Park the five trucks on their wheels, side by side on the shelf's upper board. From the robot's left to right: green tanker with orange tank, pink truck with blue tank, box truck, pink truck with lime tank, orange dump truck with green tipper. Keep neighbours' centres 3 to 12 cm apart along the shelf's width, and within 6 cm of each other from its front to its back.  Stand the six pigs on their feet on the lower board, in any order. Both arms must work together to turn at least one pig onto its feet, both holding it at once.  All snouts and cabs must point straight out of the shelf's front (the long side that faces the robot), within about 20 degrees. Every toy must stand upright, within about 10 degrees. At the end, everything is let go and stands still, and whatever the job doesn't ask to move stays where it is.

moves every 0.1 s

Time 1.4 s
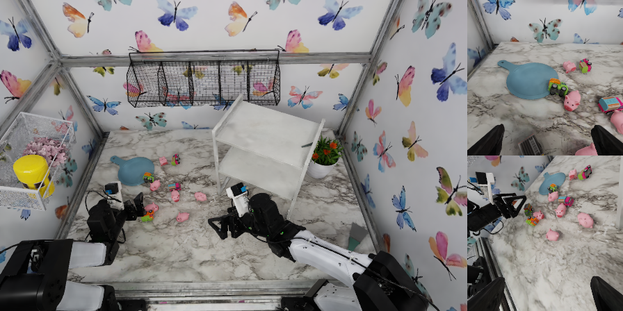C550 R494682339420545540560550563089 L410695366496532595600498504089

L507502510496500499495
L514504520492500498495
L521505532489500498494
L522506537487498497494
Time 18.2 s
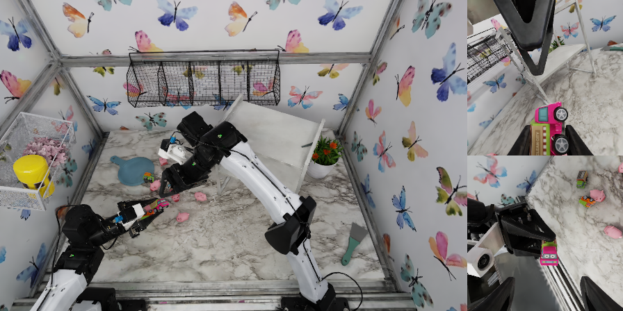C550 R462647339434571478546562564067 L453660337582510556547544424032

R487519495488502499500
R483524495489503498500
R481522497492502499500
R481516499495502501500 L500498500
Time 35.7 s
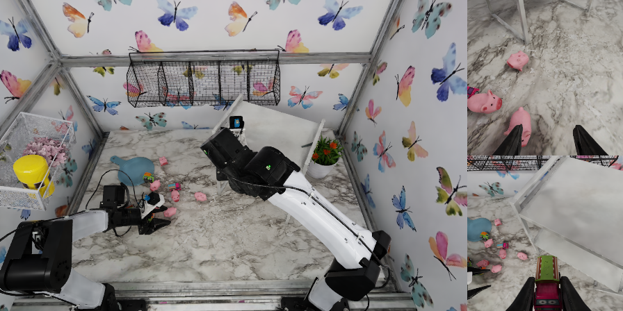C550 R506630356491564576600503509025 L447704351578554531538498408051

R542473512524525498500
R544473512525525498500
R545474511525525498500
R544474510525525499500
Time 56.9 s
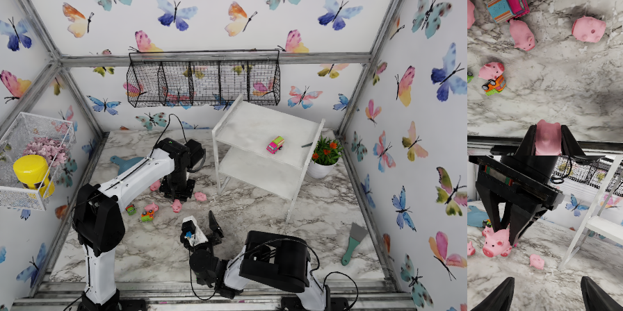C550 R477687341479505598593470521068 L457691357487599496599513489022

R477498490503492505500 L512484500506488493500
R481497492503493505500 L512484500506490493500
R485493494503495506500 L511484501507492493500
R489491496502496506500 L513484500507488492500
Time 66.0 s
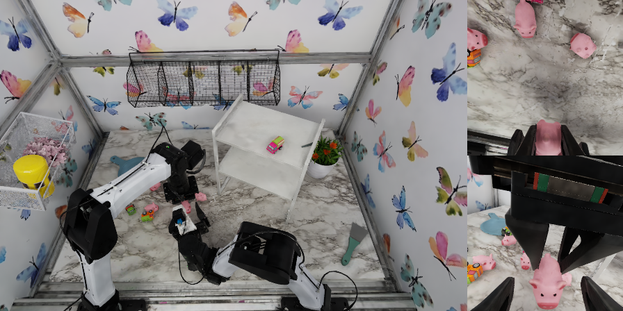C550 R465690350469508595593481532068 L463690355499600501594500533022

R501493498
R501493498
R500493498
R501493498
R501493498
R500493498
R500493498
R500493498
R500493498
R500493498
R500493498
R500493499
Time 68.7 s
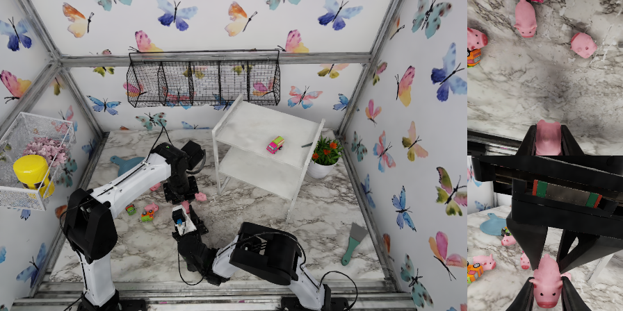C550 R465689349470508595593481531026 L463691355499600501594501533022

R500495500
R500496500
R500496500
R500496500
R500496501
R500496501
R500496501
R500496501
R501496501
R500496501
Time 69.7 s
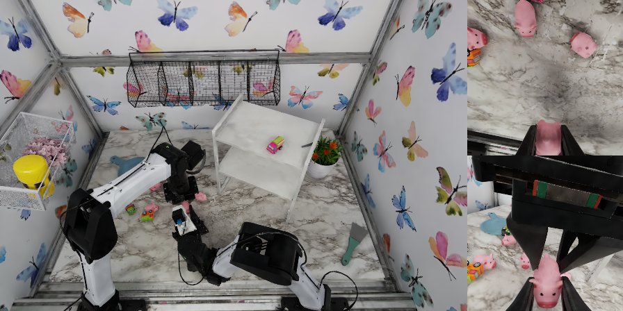C550 R466689349470509595593481531026 L463691355499600501594501533022

R500496500
R500496500
R500496500
R500496501
R501496501
R500496500
R500496500
R500496501
R500496501
R500496501
R500496501501501502507 L500500501500500500520
R500496500 L500500501500500500520
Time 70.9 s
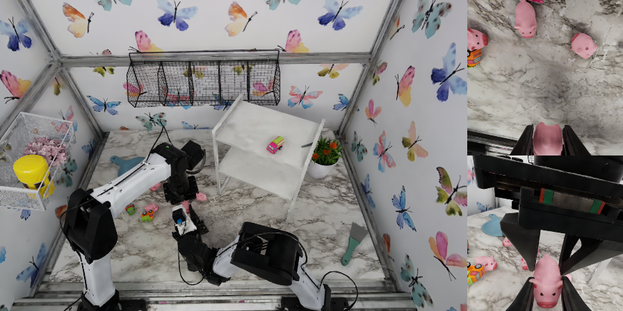C550 R465688349469508595593482532026 L463691355499600501594501533029

L500500500500500500512
R500506500
R500512500499500496500
R500513500499500495500 L501500498
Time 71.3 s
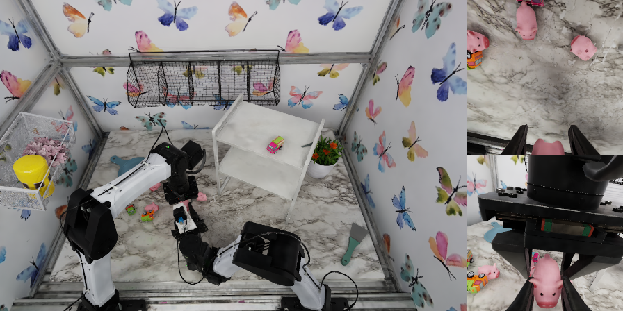C550 R465685349469505595594486531026 L462691356498600502594501533041

R500513500499500495500 L501500498
R500513500499500495500 L501500498
R506512490498501495500 L501488497
R512511480498502495500 L502476497501500500500
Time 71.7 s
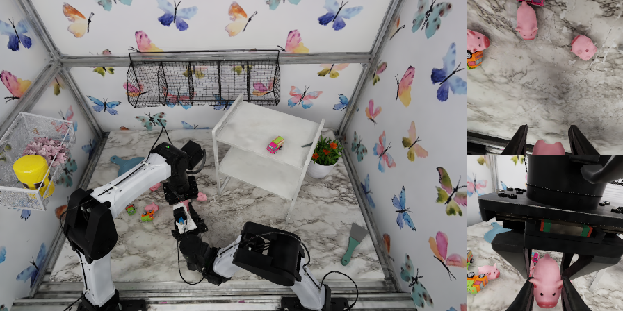C550 R466685348469505595594486531026 L462690355498600502594501533041

R526507477497507496500 L500483500507500502500
R536501479496511498500 L498495502512500504500
R537500487496513499500 L495504501512500504500
R542502493495516499500 L497506504517500504500
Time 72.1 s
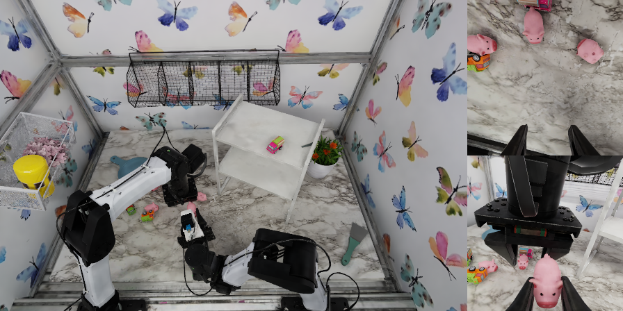C550 R474680342474505596596489526026 L461692355492599508594505533041

R546505494494518498500 L498507510521499503500
R548505496494519498500 L497509510521499503500
R551501499495520498500 L498510512521499504500
R552504500494519497500 L500507517523499503500
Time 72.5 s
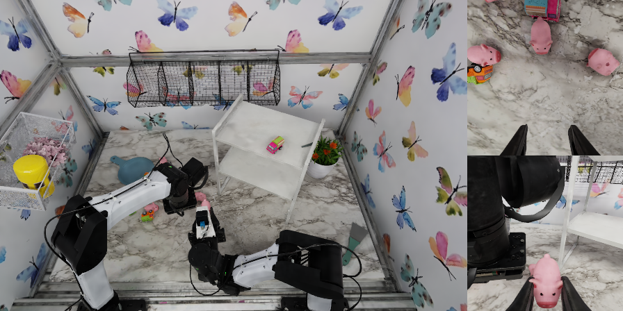C550 R484675341487508599599496514026 L458698355486597520594507533041

R552510500494518494500 L501504518525499502500
R554510502493518493500 L501501518526499502500
R555511505493519493500 L501498520527499501500
R554510506493519492500 L501495520526499501500
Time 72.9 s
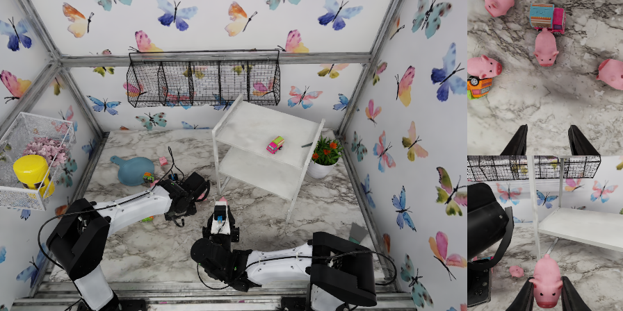C550 R499672342502514599600502497026 L455706356478590538594509533041

R552506508494519493500 L501493520526499501512
R552503509494518493500 L502491520526499501512
R551502509495517493500 L502489519526499501507
R552499510495517493500 L502487519526499502500
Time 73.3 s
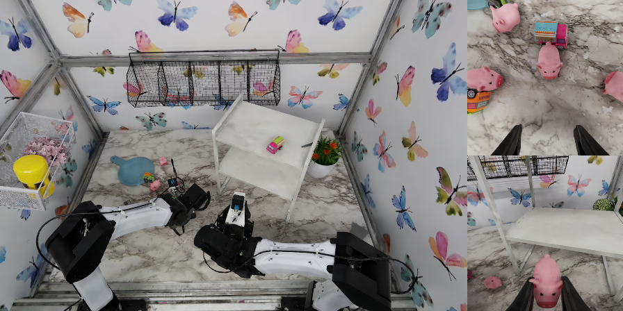C550 R512670346518519596598504481026 L453710358473580553593508534052

R548498511495516493500 L502484518526499502500
R544497511495515493500 L502482518524500502500
R533500507495511493500 L503482515520500501500
R526502505495508493500 L503482514518500501500
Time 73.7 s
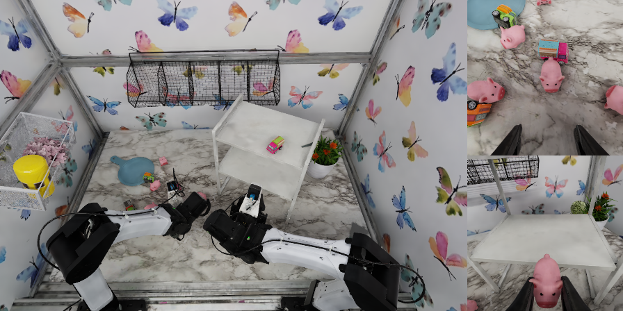C550 R523667351531521593594505468026 L451710361470570565593507536052

R523503505494507494500 L504483512517501501500
R522502505495507494500 L503485510515501501500
R519501505495506494500 L503486509513501501500
R515502503495505494500 L504486509512501501500
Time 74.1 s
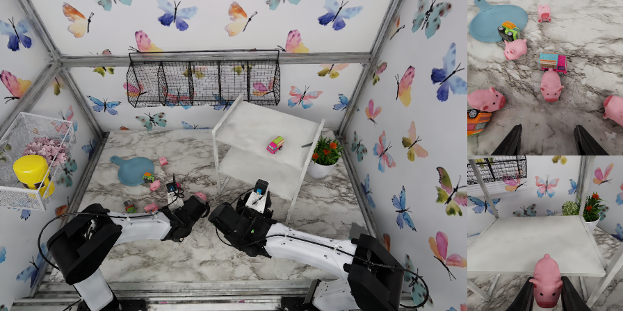C550 R529666353537524590592505461026 L451708363468561573593505537052

R514502503495504494500 L504487507511501501500
R513502503496504494500 L504489506510501501500
R512504501496503494500 L504491505508501501500
R508504500496502493500 L502491506512500502500
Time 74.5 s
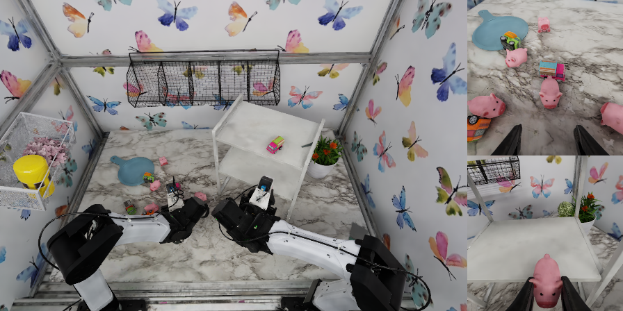C550 R531665354539525589591506459026 L450707364467555577593504537052

R506505499496501493500 L500491507515500504500
R505506499496501493500 L500493506513501504500
R505506499496501493500 L503490506510501502500
R505506499496502492500 L506487506508501499500
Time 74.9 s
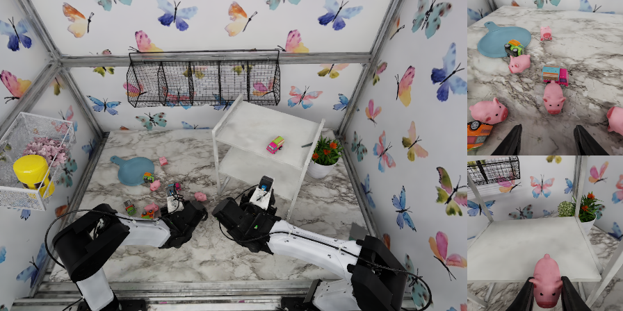C550 R531665354538525589591507459026 L449707365465547581593505537052

R505506499496502492500 L506489505506500499500
R505505499496502492500 L505492503504501499500
R505506499496501492500 L505493502503501500500
R505506499496501493500 L505494502503501500500
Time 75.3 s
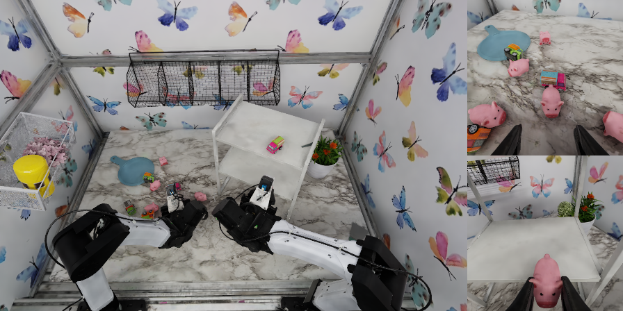C550 R531665354539525589591506459026 L449706365465546582593504537052

R505506499496501493500 L504494501
R505506499496502493500 L504494501
R505506499497502493500 L504495501
R505506499497502492500 L505495501
R505506499497502492500 L504495501
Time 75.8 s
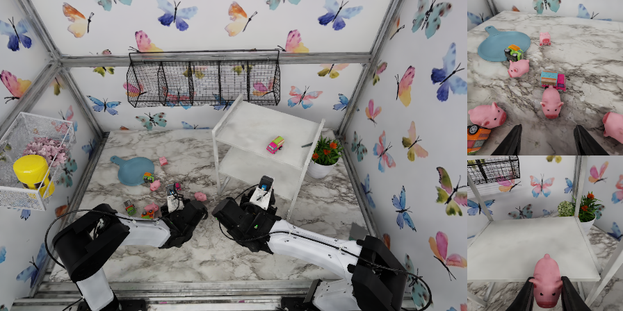C550 R531665354539526589591506459026 L449706365465545582593504537052

R505506500497502492500 L504495501
R505506499497502492500 L504495501
R505506499497502492500 L504495501
R505506500497502492500 L504495501
R505506499497502492500 L504496501
R505506499497502492500 L503497500
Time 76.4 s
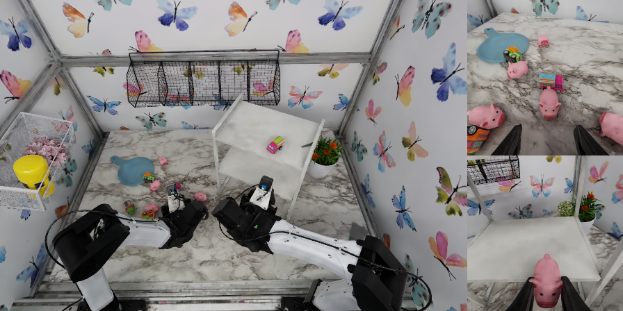C550 R531665354539526589591506459026 L450705366466544583593503537052

R505506499497502493500 L502498500
R505506499497502492500 L501498500
R505506500497502492500
R505506499497502492500
R505506499497501492500
R505506499497502492500
R505506499497502493500
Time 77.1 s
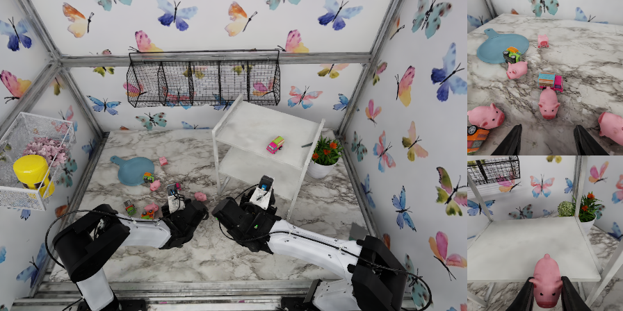C550 R531664354538526589591507459026 L450705365466544583593503536052

R505506499496502492500
R505506499496502492500
R509509508497502492500 L497506508
R512512517497501493500 L494514516
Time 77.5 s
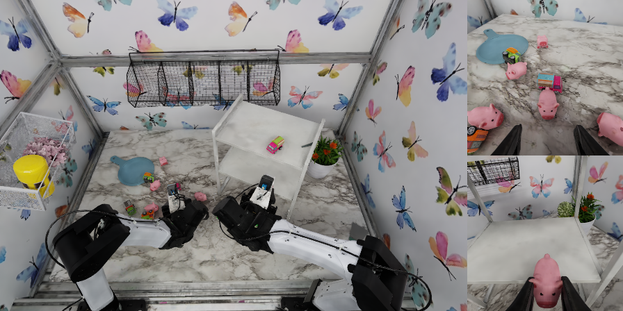C550 R532664355539525589591507458026 L451705366466543583593503536052

R515518524497501493500 L493521520
R512519525496500493500 L492524521
R506516522497498494500 L497519517499502498500
R503516519497498494500 L501514515500503497500
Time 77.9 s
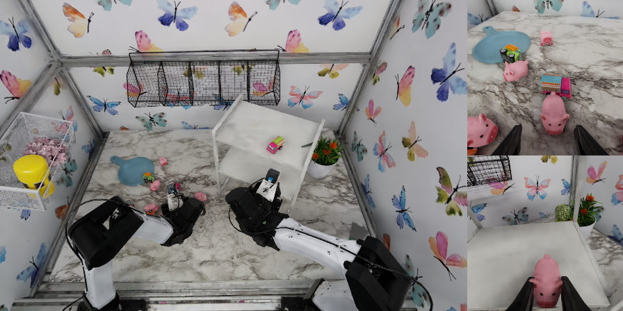C550 R537667362541524588590507456026 L447712371463543583592505538052

R502520516496498493500 L502512513500503497500
R502522514495499493500 L502511512500503497500
R502522511494499493500 L502510511499502497500
R502520507494499494500 L502508509499502497500
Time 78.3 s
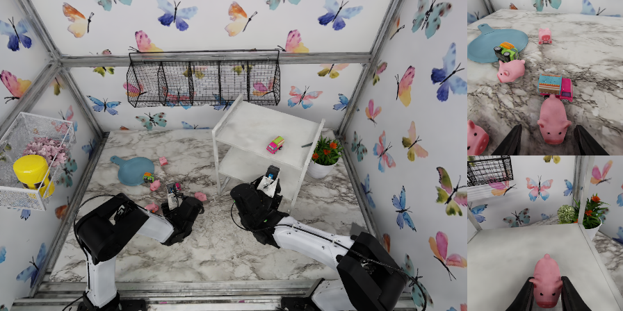C550 R537668367540523589590508457026 L446714373464543583593505538052

R503521505494499494500 L503507509500502497500
R503523505494500493500 L503507510500502497500
R504526505494500493500 L503508510500502497500
R503526505493500493500 L502507510500502498500
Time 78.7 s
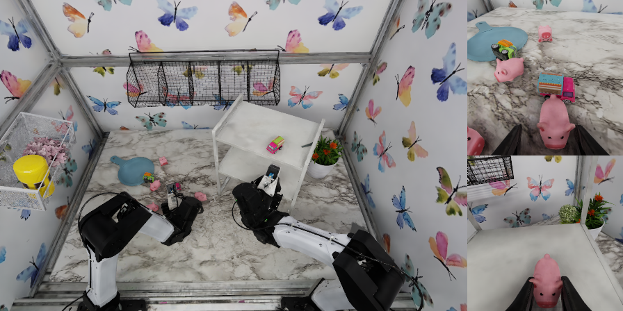C550 R538669368539523589590508458026 L446716374464543583593505537052

R503523503493500493500 L503504509500502497500
R502519501494500494500 L504503508500502497500
R502518500494501494500 L505501507500502497500
R503519500494501493500 L505502506500502497500
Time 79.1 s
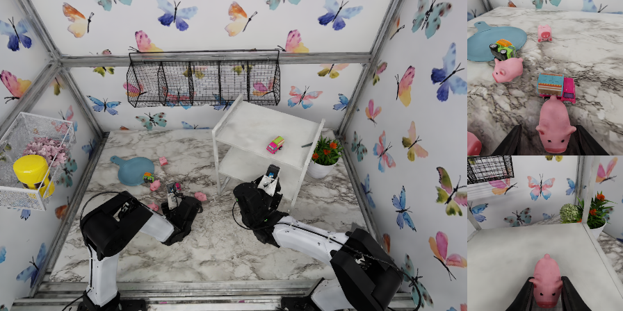C550 R538670369539523589591508458026 L445717375465543583593505537052

R503520499493501493500 L504502506500501497500
R503520499493501493500 L504502506
R504520499493501493500 L504502506
R504520499493501493500 L504502506
R504520499493501493500 L504503506
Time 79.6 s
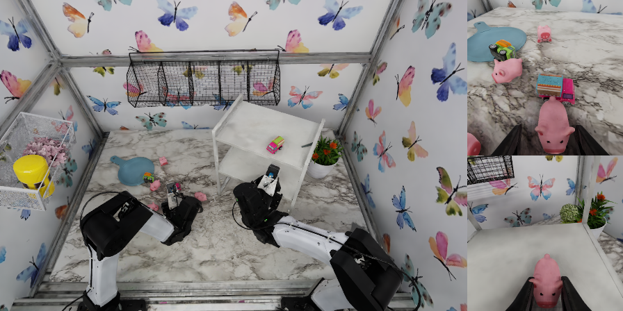C550 R538670369539523589591508458026 L446716375465543583593504537052

R503520499493501493500 L504503505
R504520499493501493500 L503503504
R504518499494501494500 L502502503
R504514498495501494500 L502502503
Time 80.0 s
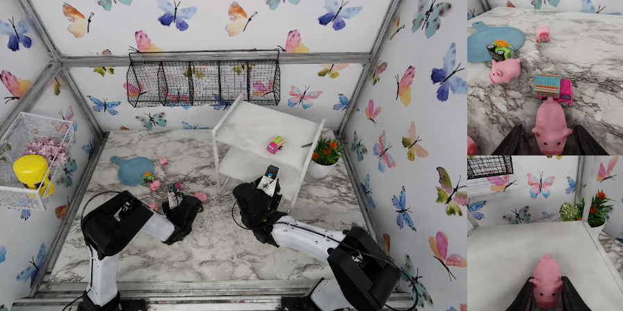C550 R538672369539524589591506458026 L446717375465543583593504537052

R503513498495501495500 L502502503
R503513498495501495500 L502502503
R503513499495501495500 L502502503
R503513499495501495500 L501502503
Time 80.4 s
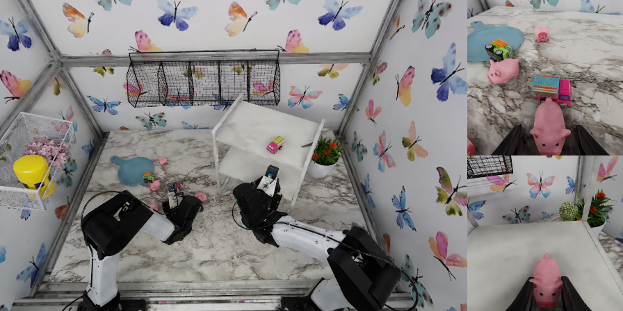C550 R538672369539524589591506458026 L446717376466543583593503536052

R503513499495501495500 L501502502
R503513499495501495500 L500502501
R503513499495501495500
R503511498496500495500
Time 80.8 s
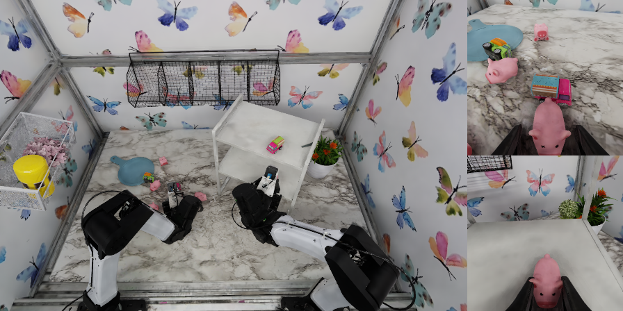C550 R538673369540524588591504458026 L446717376466544583593503536052

R502507498497500497500
R502503498
R501502499
R501502499
